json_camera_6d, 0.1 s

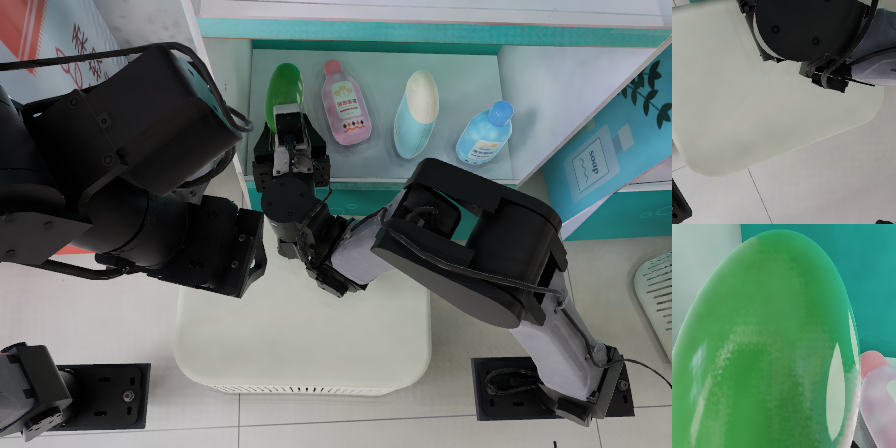R -69 -141 714, -13 -91 40, 99 -10 9, 48. L -106 29 454, 26 27 93, 94 14 -31, 77. Camera 703, 5 -31 -95
{"right": {"position": [-0.069, -0.141, 0.714], "rotation": [0.036, -0.411, -0.911, 0.991, -0.101, 0.085], "gripper": 0.048}, "left": {"position": [-0.106, 0.029, 0.454], "rotation": [0.216, -0.952, 0.216, 0.940, 0.143, -0.309], "gripper": 0.077}}

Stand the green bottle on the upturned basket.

{"right": {"position": [-0.069, -0.140, 0.716], "rotation": [0.025, -0.416, -0.909, 0.992, -0.105, 0.075], "gripper": 0.003}, "left": {"position": [-0.106, 0.029, 0.454], "rotation": [0.216, -0.952, 0.215, 0.940, 0.143, -0.309], "gripper": 0.076}}
